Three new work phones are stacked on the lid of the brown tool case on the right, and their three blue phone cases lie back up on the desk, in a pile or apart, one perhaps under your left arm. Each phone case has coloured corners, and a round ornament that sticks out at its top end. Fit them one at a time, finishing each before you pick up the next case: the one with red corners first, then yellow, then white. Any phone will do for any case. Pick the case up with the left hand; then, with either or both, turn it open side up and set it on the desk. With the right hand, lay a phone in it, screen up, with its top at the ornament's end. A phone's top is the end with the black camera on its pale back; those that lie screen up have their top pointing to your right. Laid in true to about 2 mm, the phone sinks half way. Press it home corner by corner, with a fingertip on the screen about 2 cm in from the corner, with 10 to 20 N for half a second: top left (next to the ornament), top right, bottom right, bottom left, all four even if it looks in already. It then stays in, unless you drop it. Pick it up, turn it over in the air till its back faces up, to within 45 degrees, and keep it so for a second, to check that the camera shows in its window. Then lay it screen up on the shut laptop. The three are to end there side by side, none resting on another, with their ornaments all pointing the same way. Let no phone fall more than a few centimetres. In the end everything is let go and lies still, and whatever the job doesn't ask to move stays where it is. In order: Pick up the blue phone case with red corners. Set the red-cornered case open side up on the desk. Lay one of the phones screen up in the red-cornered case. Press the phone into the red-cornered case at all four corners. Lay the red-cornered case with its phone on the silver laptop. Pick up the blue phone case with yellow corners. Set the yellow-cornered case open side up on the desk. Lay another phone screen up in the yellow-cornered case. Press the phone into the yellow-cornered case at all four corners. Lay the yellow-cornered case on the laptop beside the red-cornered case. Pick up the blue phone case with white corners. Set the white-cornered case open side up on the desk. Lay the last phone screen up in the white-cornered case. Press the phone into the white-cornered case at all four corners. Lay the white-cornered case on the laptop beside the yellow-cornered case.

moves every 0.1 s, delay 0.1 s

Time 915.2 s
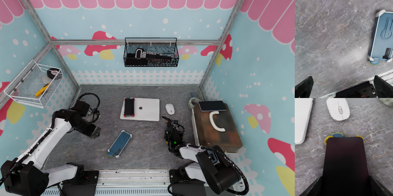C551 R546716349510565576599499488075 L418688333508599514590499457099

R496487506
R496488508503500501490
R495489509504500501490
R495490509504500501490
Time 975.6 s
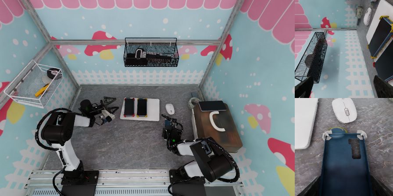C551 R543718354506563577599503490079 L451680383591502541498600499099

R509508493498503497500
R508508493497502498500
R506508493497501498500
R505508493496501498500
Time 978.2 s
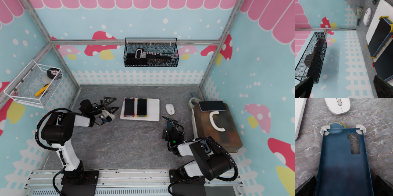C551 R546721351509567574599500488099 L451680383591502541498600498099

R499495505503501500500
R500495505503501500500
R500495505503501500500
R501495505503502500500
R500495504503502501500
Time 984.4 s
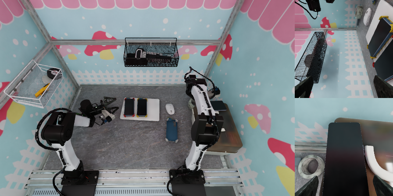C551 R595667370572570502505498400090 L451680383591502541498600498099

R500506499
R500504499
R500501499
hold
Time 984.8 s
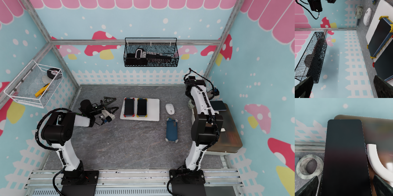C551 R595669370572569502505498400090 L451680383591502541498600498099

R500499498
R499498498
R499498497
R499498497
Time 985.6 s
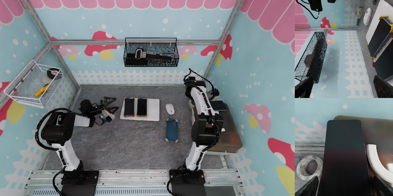C551 R596669370573569503505499400090 L451680383591502541498600498099

hold
hold
hold
hold
R499501500500500501470
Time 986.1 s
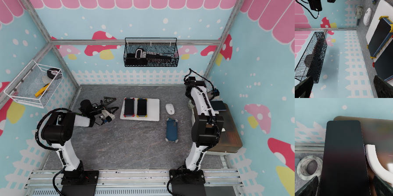C551 R596669369573569503505499400090 L451680383591502541498600498099

R499501500501500501470
R500500500500500501484
R499500500500500501486
R499501501500500501486
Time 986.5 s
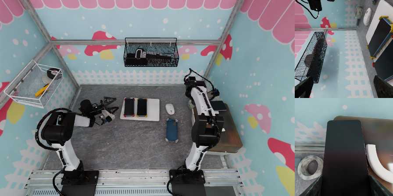C551 R596669370572569504505500400075 L451680383591502541498600498099

R499500501500499501486
R499497501
R499494501
R496488500
R493481500
R492480499
R493482499
R496489499499501496490
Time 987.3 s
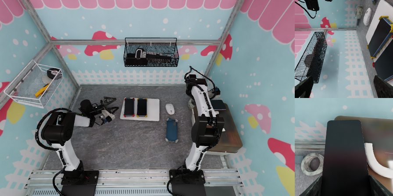C551 R593664369570572505506501400075 L451680383591502541498600498099

R500493499499501496490
R504494501499501496490
R505495502499501496490
R505495503500501495490
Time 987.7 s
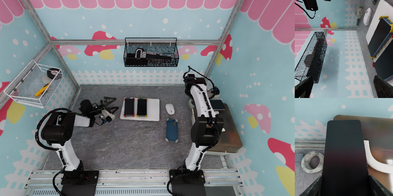C551 R592664368569572504506500400075 L451680383591502541498600498099

R505496504500500495490
R505497503500500495490
R505497503499500495490
R504497503500500496490
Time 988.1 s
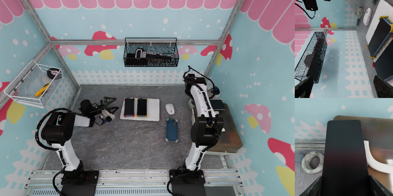C551 R592663369570571504505500400075 L451680383591502541498600498099

R503497502500500497490
R502497500
R501498500
hold
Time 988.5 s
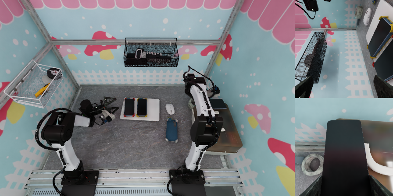C551 R593663369572569503505500400075 L451680383591502541498600498099

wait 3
R492499499500497501490
R484497497500493501490
R465495492500485502490
R450492486499479504490
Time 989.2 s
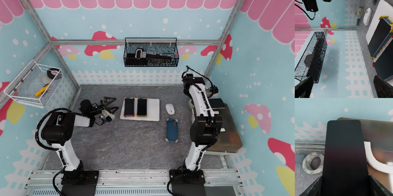C551 R589663370572569507511499401075 L451680383591502541498600498099

R439488480499474505490
R435487479500471506490
R436497474498466506490
R438505471497462506490
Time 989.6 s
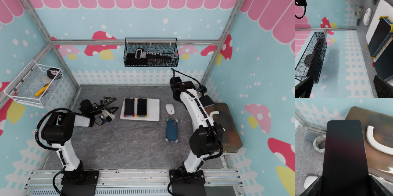C551 R568658364566569529541499409075 L451680383591502541498600498099

R440511469498458505490
R440512469499455505490
R448523474500456505490
R455533479501458504490
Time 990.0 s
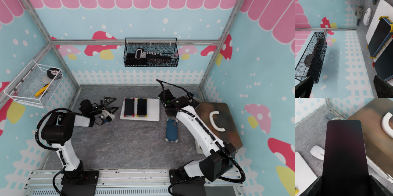C551 R550661352547571553577498436075 L451680383591502541498600498099

R470553486501464503490
R479565492503468503490
R484572497504470504490
R483571501507471506490
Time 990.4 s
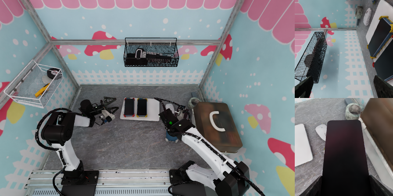C551 R548683343532572562592491463075 L451680383591502541498600498099

R481561507508475508490
R479552511510478509490
R477536516510484510490
R477526517510488511490
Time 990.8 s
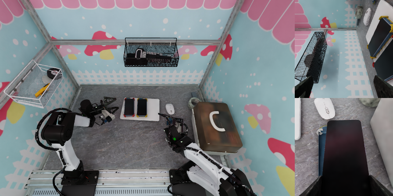C551 R549706339522572566597489480075 L451680383591502541498600498099

R478514518510492511490
R481510516509494511490
R484505513507495510490
R485503510506495510490
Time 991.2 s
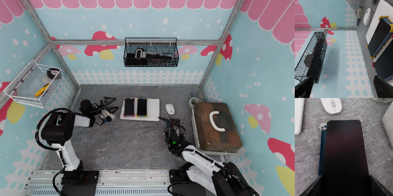C551 R547711342518570569598491483075 L451680383591502541498600498099

R486501508505496509490
R487501506504496508490
R489501504503496508490
R489501504502496507490
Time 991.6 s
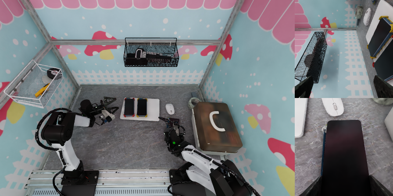C551 R547711343517569571598493483075 L451680383591502541498600498099

R489501503502496507490
R489501503502496507490
R490501503502496507490
R492500503502497505490
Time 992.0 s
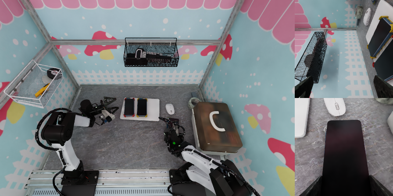C551 R545712343513569571599496485075 L451680383591502541498600498099

R494498503502498504490
R496497503502499502490
R499498501
R500499500
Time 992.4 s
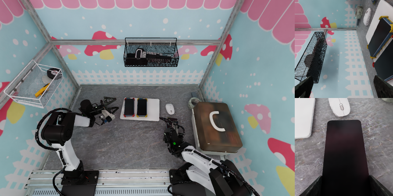C551 R544712344510568573599500487075 L451680383591502541498600498099

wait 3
R502501499
R502502500
R502504500
R502504500
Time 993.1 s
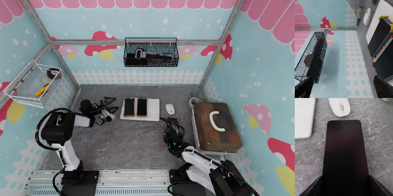C551 R544712344510568573599500487075 L451680383591502541498600498099

R503505501
R503506501
R502506501
R501506501
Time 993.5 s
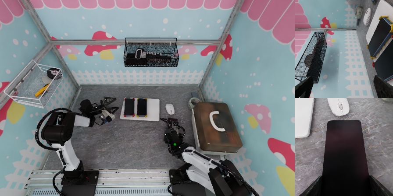C551 R545713344510568573599500486075 L451680383591502541498600498099

R500506501
R500506501
R500505501
R500505501
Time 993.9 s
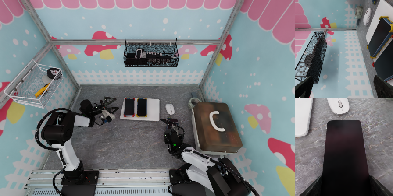C551 R545715344510568573599500487075 L451680383591502541498600498099

R500503502
R500503501
R500502501
R501502500
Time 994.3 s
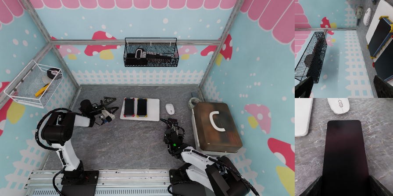C551 R544715344510567573599500487075 L451680383591502541498600498099

R501503500
R501503500
R500502500
hold
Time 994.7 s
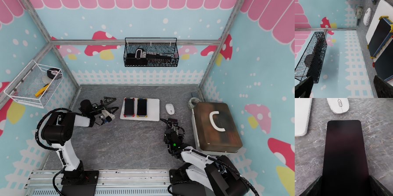C551 R545716344510568573599499486075 L451680383591502541498600498099

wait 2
R500500500
R500501500
R500502500
R500503500
R500504500
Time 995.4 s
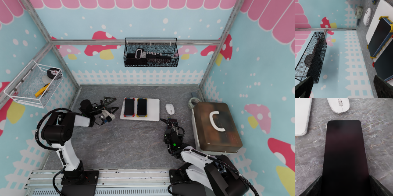C551 R545716344510568573599500487075 L451680383591502541498600498100

R500503501
R500503501
R500503500
R500504499
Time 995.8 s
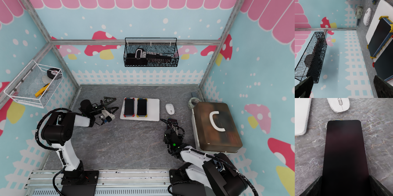C551 R544717344510568573599500486075 L451680383591502541498600498100

R500504499
R500503499
R500503499
R500502498
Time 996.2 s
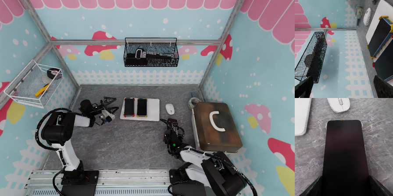C551 R544717345510567573599500486075 L451680383591502541498600498100

R500502498
R500502498
R501502498
R501502498
R501502498
hold
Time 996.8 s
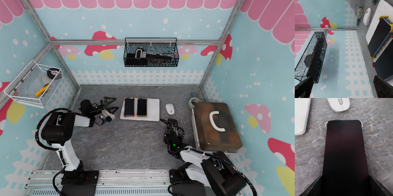C551 R544717344510567573599500486075 L451680383591502541498600498100

hold
R500501499499500500514
R500501499499500500514
R500501499499500500511
hold
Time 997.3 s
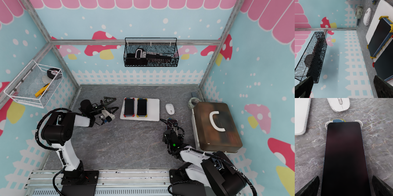C551 R544717344510567573599500486087 L451680383591502541498600498100

hold
hold
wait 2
R500499499
R500496500
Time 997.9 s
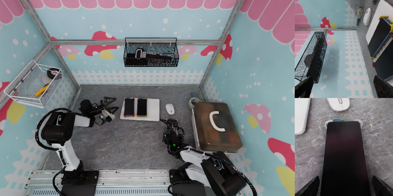C551 R545718344510568573599499486087 L451680383591502541498600498100

R499488502499500500500
R498480506498499500500
R497479515490499500460
R498485521481498498460
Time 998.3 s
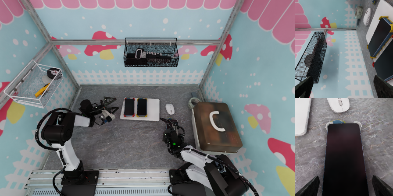C551 R544713346510569572599500486069 L451680383591502541498600498100

R499497526471497498460
R498507524464496499460
R498512521460496502461
R496512518458496505481
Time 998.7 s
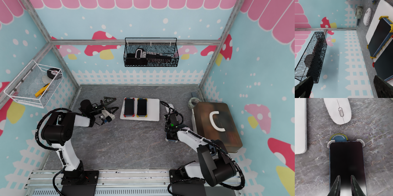C551 R544710360512586550599495485000 L451680383591502541498600498100

R496511515459497508500
R496510510459498510500
R496509500465499509500
R497508491471499508500
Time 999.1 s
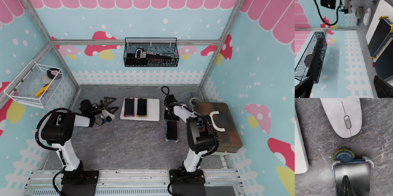C551 R544712373504598519599498485000 L451680383591502541498600498100

R497506481479498505500
R498505481486498504500
R499503484491499502500
R500503490494499502500
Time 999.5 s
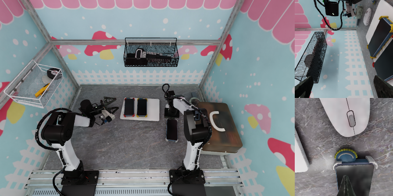C551 R543713371501600506599500486000 L451680383591502541498600498100

R500502493495499501500
R500502494496499501500
R500502496496500501500
R500502498
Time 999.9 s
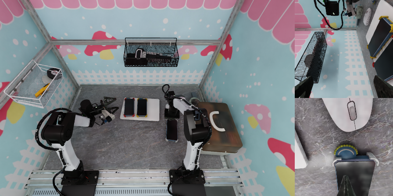C551 R543713369500600503599500486000 L451680383591502541498600498100

hold
hold
hold
hold
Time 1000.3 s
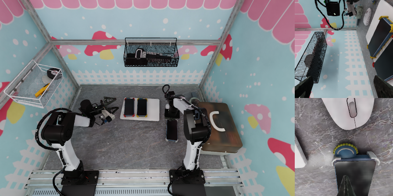C551 R543713369500600501599500486000 L451680383591502541498600498100

hold
R500503501
R500505500
R500510499499499500500
R500515497
R500519496498498500500
R501521495
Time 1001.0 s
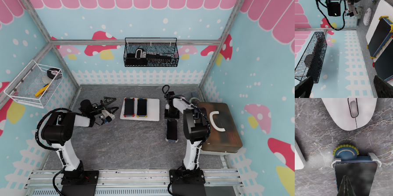C551 R543715369500600500599500487000 L451680383591502541498600498100

R501517495
R501516495
R501515496
R501518496
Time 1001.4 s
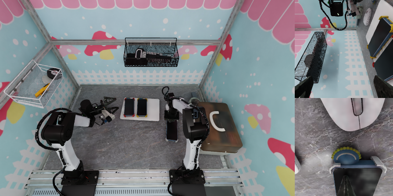C551 R543718368500600500599500488000 L451680383591502541498600498100

R501518496
R501520496
R501522496
R501524496
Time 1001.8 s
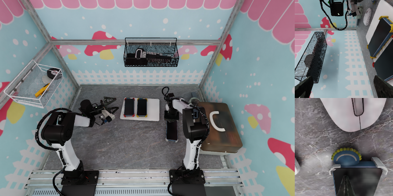C551 R543718369500600500599500488000 L451680383591502541498600498100

R501524496
R501524496
R501524496
R501524496
R501524496
R501524496
R501524496
R501524496
R501524496
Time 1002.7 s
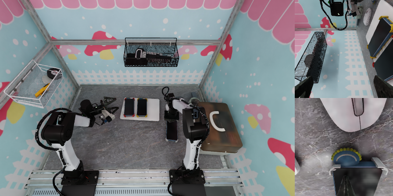C551 R543718369499600500599501488000 L451680383591502541498600498100

R501524496
R501524496
R501524496
R501515496
R501507496
R508496495
R516485494
R526487494
R530489494
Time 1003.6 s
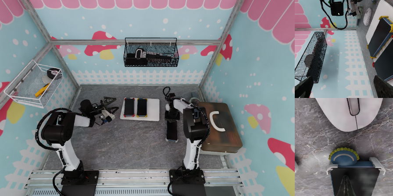C551 R546718368499600498599501487000 L451680383591502541498600498100

R522490497
R511497497502498499500
R503505495
R500505495
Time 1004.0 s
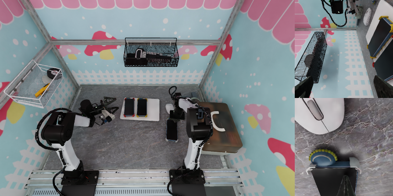C551 R552718368498600498599501487000 L451680383591502541498600498100

R500507496
R500509497
R500512496
R499512496
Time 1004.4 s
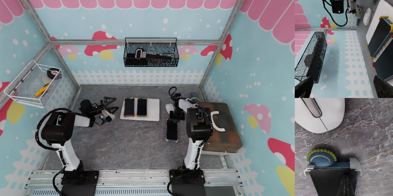C551 R552718367498600498599501487000 L451680383591502541498600498100

R499515496
R500518496
R500521496
R500522496
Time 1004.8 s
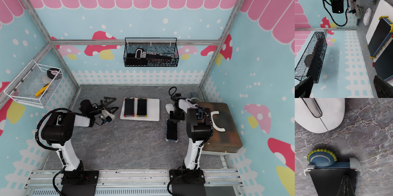C551 R552718368498600499599501487000 L451680383591502541498600498100

R500522496
R500523496
R500523496
R500523496
R500523496
R500523496
R500523496
R499523496
R499523496
R500523496
R500523496
R500523496
R500515496
R500507496
R499496490
R498486484
R497486470
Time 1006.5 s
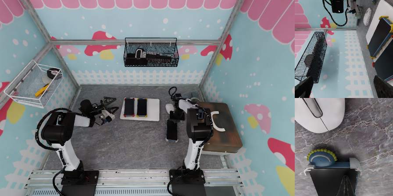C551 R552718367498600499599502487000 L451680383591502541498600498100

R496486457
R495489455
R494492456
R494495457
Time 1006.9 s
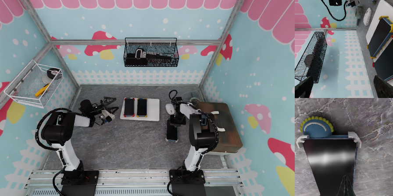C551 R551715354498600498599501489000 L451680383591502541498600498100

R494496457
R494498462503501499500
R495500468503501499500
R497502475503502499500
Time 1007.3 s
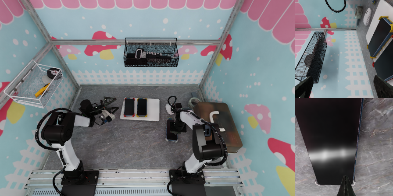C551 R549714341499600497599501489000 L451680383591502541498600498100

R499507485502502499500
R500511493503502499500
R500510498503501500500
R499511498
